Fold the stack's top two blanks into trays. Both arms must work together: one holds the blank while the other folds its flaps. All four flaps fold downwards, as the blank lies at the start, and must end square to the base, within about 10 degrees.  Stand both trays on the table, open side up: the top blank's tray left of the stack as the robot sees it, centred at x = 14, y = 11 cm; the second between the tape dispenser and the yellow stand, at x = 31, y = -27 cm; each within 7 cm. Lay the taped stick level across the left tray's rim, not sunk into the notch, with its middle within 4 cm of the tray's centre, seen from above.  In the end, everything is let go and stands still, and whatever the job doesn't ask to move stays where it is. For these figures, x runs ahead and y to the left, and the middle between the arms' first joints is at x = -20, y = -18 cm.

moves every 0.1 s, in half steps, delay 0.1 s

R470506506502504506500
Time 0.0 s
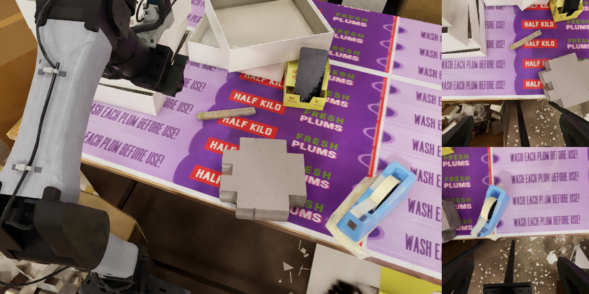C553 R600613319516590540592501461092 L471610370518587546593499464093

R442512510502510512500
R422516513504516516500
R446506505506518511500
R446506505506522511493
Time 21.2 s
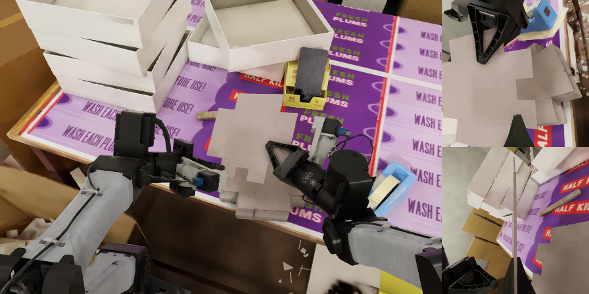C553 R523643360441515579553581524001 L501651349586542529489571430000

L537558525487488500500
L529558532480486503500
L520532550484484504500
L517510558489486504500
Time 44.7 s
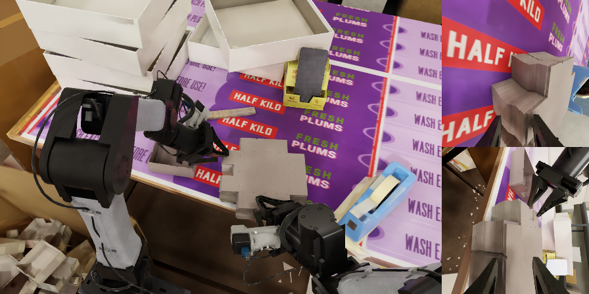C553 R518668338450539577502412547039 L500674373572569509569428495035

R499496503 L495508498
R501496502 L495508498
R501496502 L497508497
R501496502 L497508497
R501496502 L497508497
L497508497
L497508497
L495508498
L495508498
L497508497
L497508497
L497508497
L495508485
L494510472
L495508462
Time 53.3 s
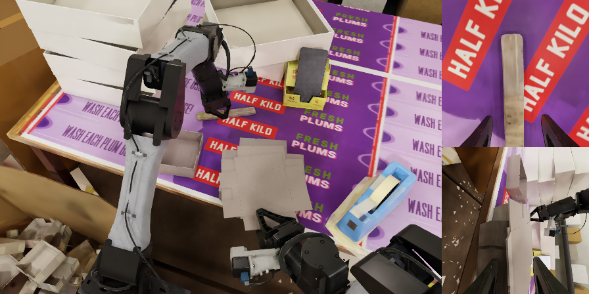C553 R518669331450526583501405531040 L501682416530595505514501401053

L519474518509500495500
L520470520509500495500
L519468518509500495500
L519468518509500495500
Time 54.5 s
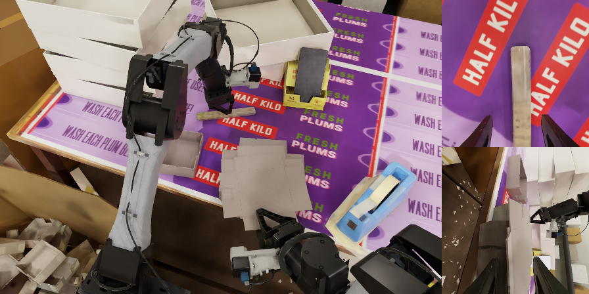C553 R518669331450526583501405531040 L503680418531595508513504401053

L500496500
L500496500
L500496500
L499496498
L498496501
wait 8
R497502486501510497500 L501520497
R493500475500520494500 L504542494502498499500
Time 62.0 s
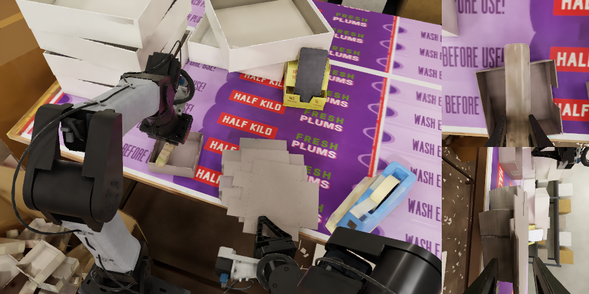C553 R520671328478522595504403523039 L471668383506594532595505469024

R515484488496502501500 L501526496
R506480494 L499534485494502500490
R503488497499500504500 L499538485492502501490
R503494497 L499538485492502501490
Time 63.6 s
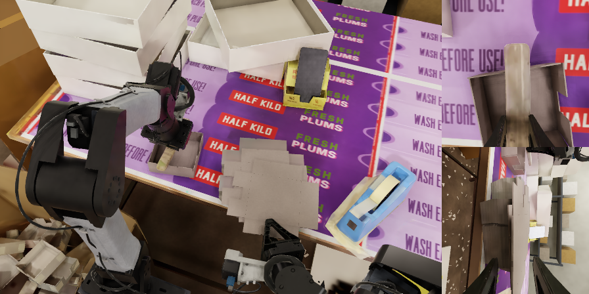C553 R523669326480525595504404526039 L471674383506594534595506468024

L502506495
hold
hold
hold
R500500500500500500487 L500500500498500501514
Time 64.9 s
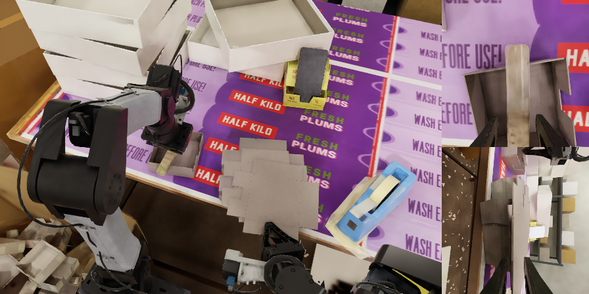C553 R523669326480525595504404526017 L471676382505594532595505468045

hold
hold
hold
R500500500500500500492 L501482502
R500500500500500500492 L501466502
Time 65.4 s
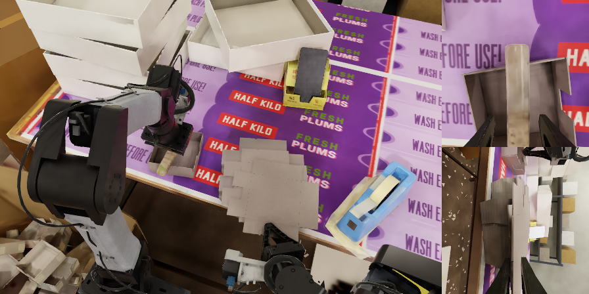C553 R523669326480525595504404526011 L471676382505595531595505468048

R500500500500500500493 L501436508
L504412516508498497500
L515406512509496488500
L525412506507494478500
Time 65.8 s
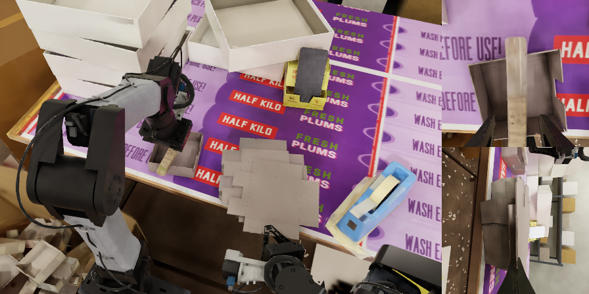C553 R523669326480525595504404526001 L471670380505596526594504468048

L543436489498492465500
L556452480492490454500
L565466474489486447500
L569468473488484445500
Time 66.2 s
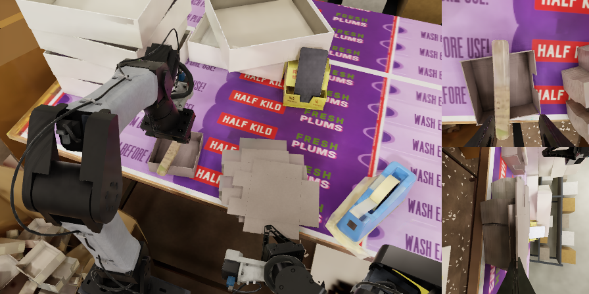C553 R523669326480525595504404526001 L476663377517596522595490470048

L569476468486484443500
L569486460481486443500
L568500454477486442500
L567506455476486441500
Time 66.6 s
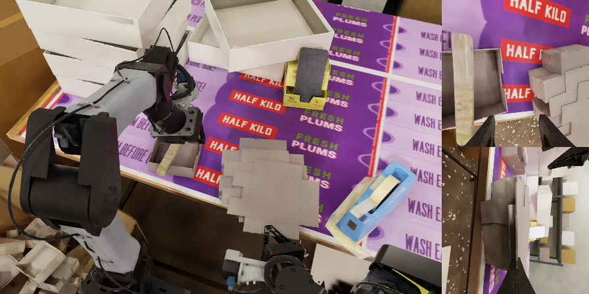C553 R523669326480525595504404526001 L485662374539591516591465478048

L565510455476486441500
L563512456474486441500
L557518458478488451500
L548522461479490461500
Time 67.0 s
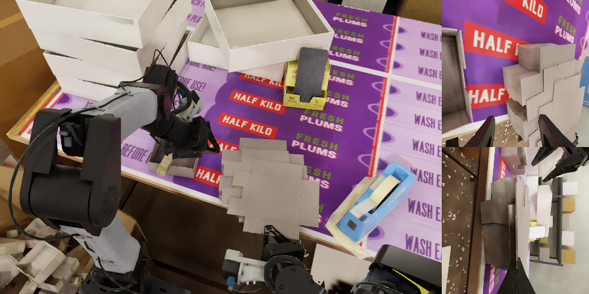C553 R523669326480525595504404526001 L494666369560579512580441487048

L535518466482494473500
L528520471484496480500
L523526477489498487500
L520530474490500491500
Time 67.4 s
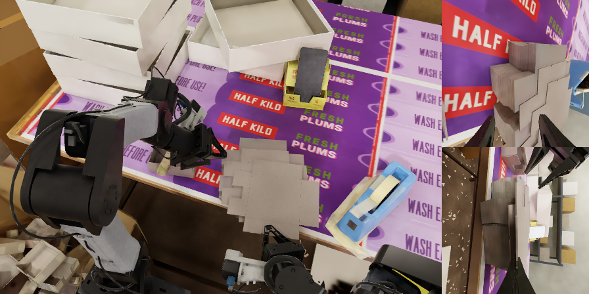C553 R523669326480525595504404526001 L498669367569572512572431493048

L515524476489500493500
L511520479492502495500
L510520481494502494500
L510522481494502494500
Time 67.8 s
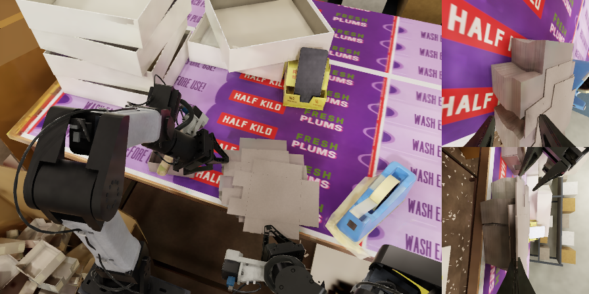C553 R523669326480525595504404526001 L499672367570571511572430495048

L510518480494502494500
L510516481494502496500
L510516481494502496500
L508514482494502496500
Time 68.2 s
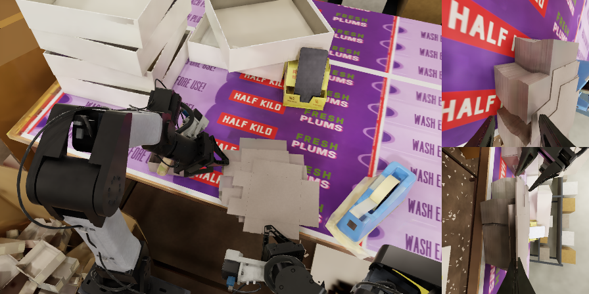C553 R523669326480525595504404526001 L499675367570571511571430495048

L508510480492502496500
L508506482494502496500
L508506482494502496500
L508506482494502496500
L507506483494502496500
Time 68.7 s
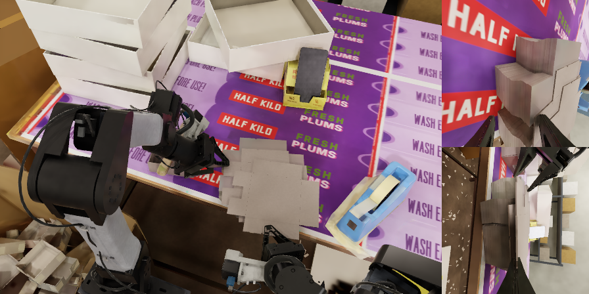C553 R523669326480525595504404526001 L499675366570571511571430495048

L507506485494500496500
L504506488
L503506490
L500504494
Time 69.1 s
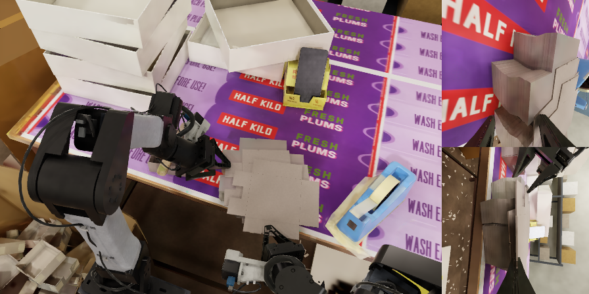C553 R523669326480525595504404526001 L500675365572569509569428496048

L499504496
L497504497
L497504499
L497504499
L497504499
L497504499
L497504499
L496504512501500504500
L492504526500500506500
L492502537501500508500
L492500548503500509500
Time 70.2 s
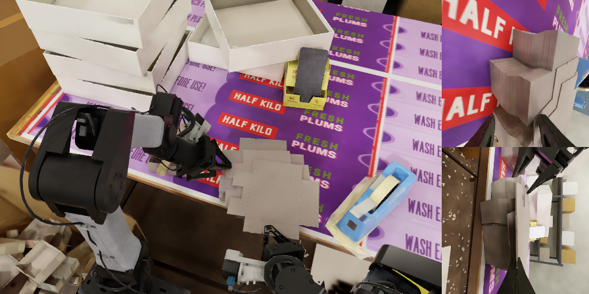C553 R523669326480525595504404526001 L501676365573568507569427497048

L489500551508500510500
L486500554510498511500
L484502555510496511500
L482502556509496514500
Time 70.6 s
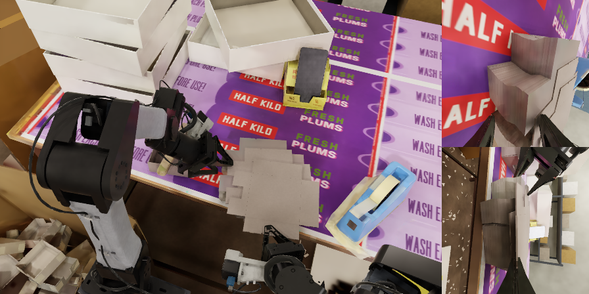C553 R523669326480525595504404526001 L502676367573568504568427497049

L479502554509494514500
L478502551511494513500
L479502548511494513500
L479502548511494513500
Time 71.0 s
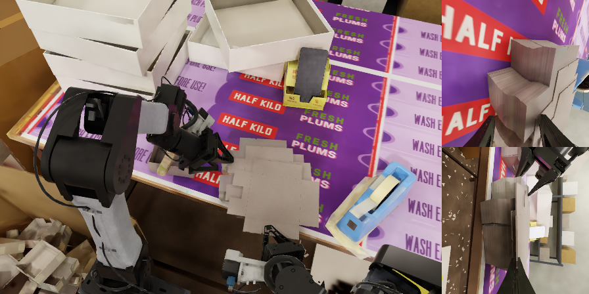C553 R523669326480525595504404526001 L502676369573569503569427497049

L478502546509494514500
L479502542509494514500
L479502542510494511500
L479502542510494511500
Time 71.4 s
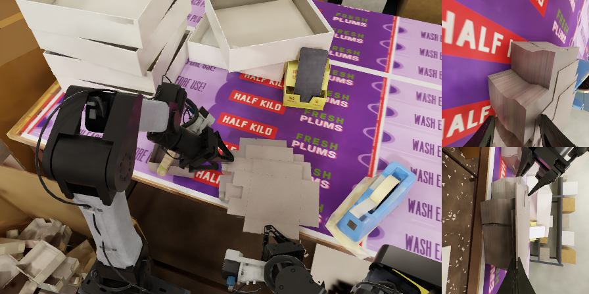C553 R523669326480525595504404526001 L502676369572569503569428497049

L478502540510494511500
L478502540510494511500
L478502540510494511500
L478502540510494511500
L473502550510490511500
L469502556510490511500
L471504549509490512500
L471504544508490510500
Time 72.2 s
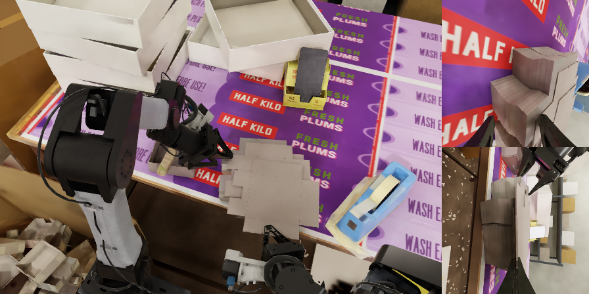C553 R523669326480525595504404526001 L501676372572569505570428496049

L471504544508490510500
L470504545506488511500
L471504543506490511500
L471504543506490511500
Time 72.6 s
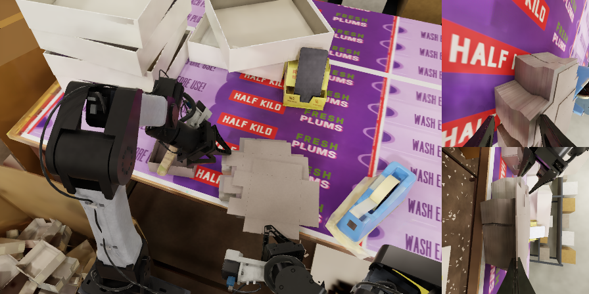C553 R523669326480525595504404526001 L500676374571570506570429497049

L468504541505488509500
L471504536505490509500
L474504533505490509500
L477504530505492509500
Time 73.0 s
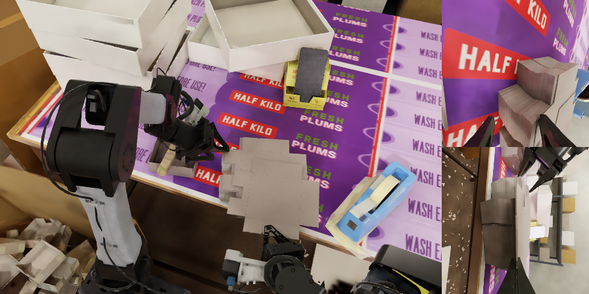C553 R523669326480525595504404526001 L499676376571570508570429498049

L477504530505492509500
L477504530505492509500
L477504530505492509500
L477504530505492509500
L477504530505492509500
R500502500500500500518 L480486522505492509500
R500502500500500500518 L483468517505492509500
R500504500500500500528 L481442518505488513495
R500506500499500498517 L482416519508486516495
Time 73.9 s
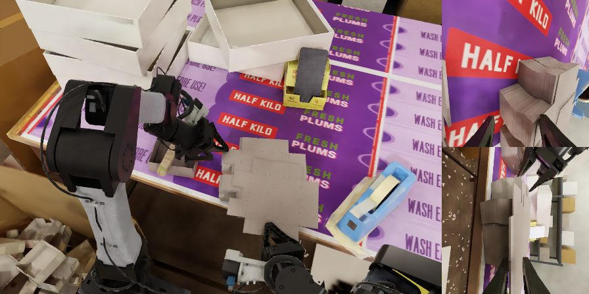C553 R523669326480524595504403526022 L498675376569572507572431500048

R503510503497500499514 L482392528513480523486
R506510506497500499506 L484376538516474526488
R504508505 L493396534516480520495
R511508513497496499500 L488400532514476522486
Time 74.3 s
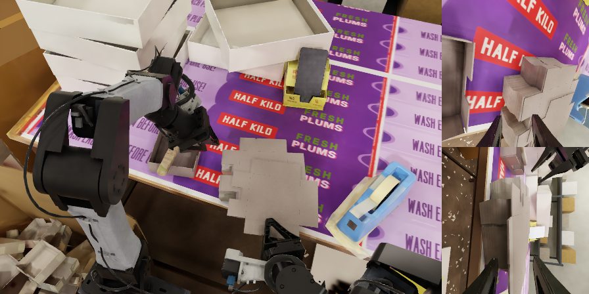C553 R523669327479524595505403526040 L494665376556582511582444507034

R515508518497494499500 L484406525509474524486
R514510516497494497500 L486410526511476519493
R508512510496490495500 L486408531515478518488
R506510511496490495500 L487416522512480515488
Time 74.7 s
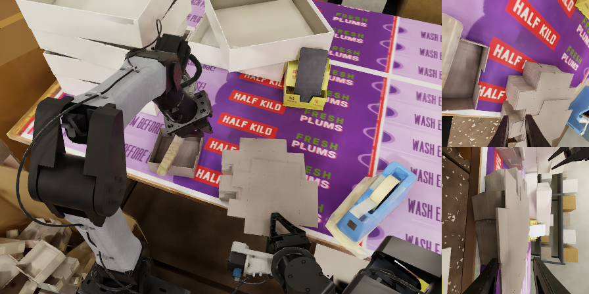C553 R526669330479524595507404526040 L491656377541590515589457515016

R505510509496492495500 L489420521513482512500
R503508508499492496500 L492426520514484510500
R502508506499492496500 L493434517513486508500
R502510506499494496500 L499440515512490504500
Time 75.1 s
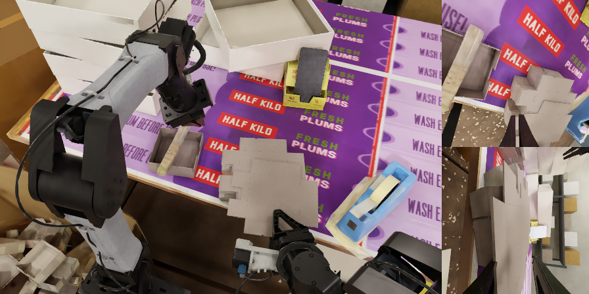C553 R527669332477525594507404527040 L488650379530594518592466522006

R501510504496494495500 L499444515511490502495
R503510503496496495500 L500446513511492500495
R501506504 L502448512511492500500
R502498506 L502448512509492501500
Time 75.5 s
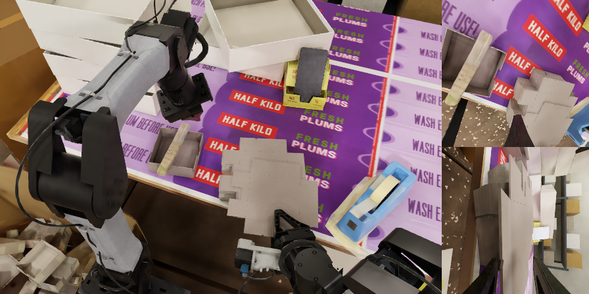C553 R528670332476527593505404529040 L487646379524595520593471525000

R502498506 L504452511508494499500
R499496504 L507460512509494497500
R499496503 L509470512509496495500
R499496504 L510472509506498494500
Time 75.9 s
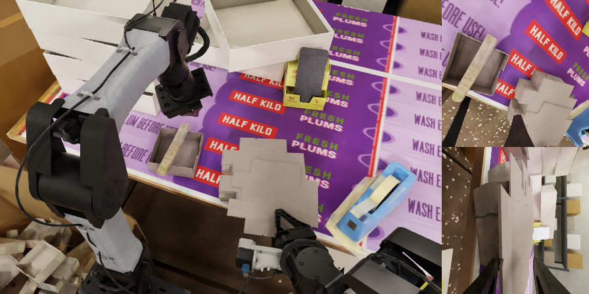C553 R528671332476527593505405529040 L486643379521595521593474527000

R499496504 L510472509506498494500
R499496504 L510472509508498493500
R499496503 L509476507506498494500
R499496503 L507484502504500494500
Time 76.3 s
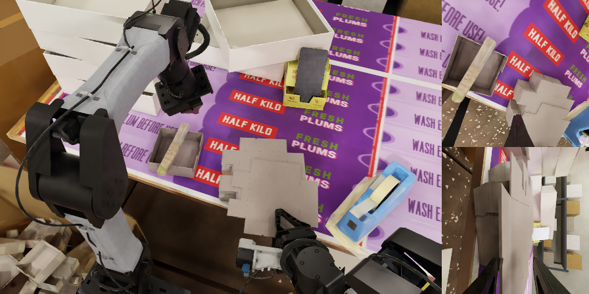C553 R528670332475527593504404529040 L486642380521595523592473527000

L507486502
L504490501
L504490501
L504492499
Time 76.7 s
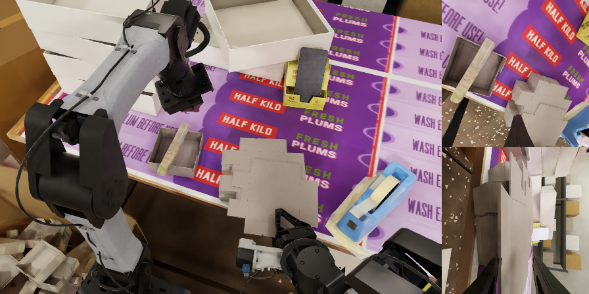C553 R528670333475527593504404529040 L486641381522595524592472527000

L502494499
L501496497
hold
hold
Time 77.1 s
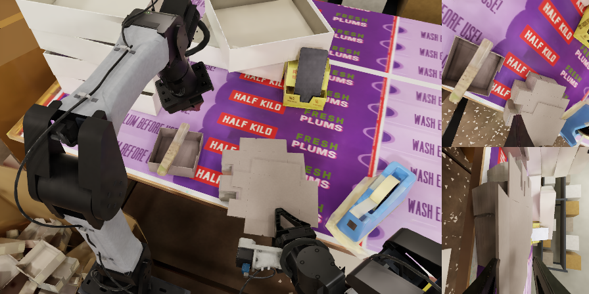C553 R528670333475527593504404529040 L487640381523594525592471527000

hold
hold
hold
R500492500501498502487 L514494497499498503500
R500482500500498500487 L527484492498496505500
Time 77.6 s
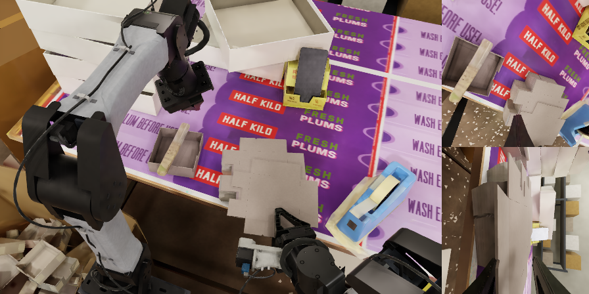C553 R528670333475527593504404529037 L487640380523594525592471527000

R498472501503498501476 L535474491498494507500
R496462501505498502482 L535476496499490509500
R496466501505500502483 L531484497498488511500
R496464501507500502491 L529490498495488515500
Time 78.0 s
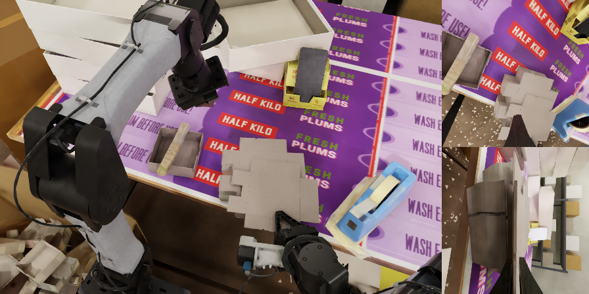C553 R528667333475527593504404529006 L495633378523594526592470525000

R495464504512496498500 L530492500495486515500
R496466501517492494500 L530492502497486514500
R489454510524482489500 L530492500497486516500
R485448516526472484500 L530492500497486516500
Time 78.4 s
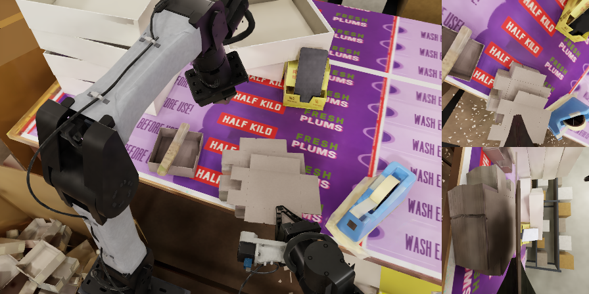C553 R528660334473521594504403522001 L503629376519595525592474528000

R473450525529462481500 L530494502497486516500
R457446535533456480500 L530496502497486516500
R445462541532452478500 L532498501499486515500
R442480540531450474500 L533500499499486515500
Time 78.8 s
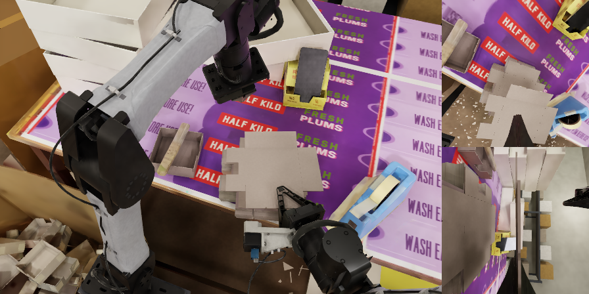C553 R527650340462507592495400505001 L510625373514596525593478530000

R440490541529450475500 L533504497499486515500
R445494535527452475500 L530508500499486515500
R454498521520462480500 L520512503498486513500
R461502514517466483500 L515516505500488513500
